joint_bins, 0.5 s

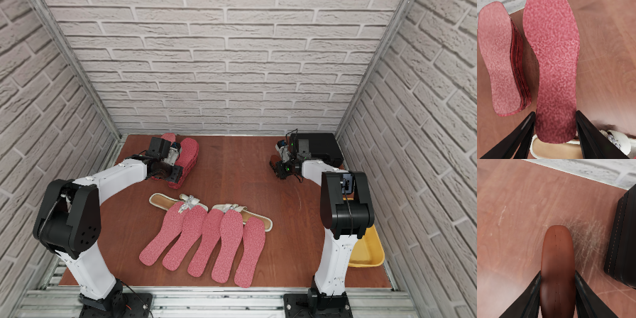R joints 2 118 77 -12 -12 -16, 511 -252 51, 57 23 -79, 37 -93 0, 43. L joints -13 108 75 -26 -4 7, 453 209 86, 51 -4 -86, -30 -95 -13, 56. Camera -52 -57 802, 63 -1 -78, 0 -100 1

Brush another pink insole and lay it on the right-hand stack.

128 128 128 128 128 128 78 129 129 127 130 130 129 205
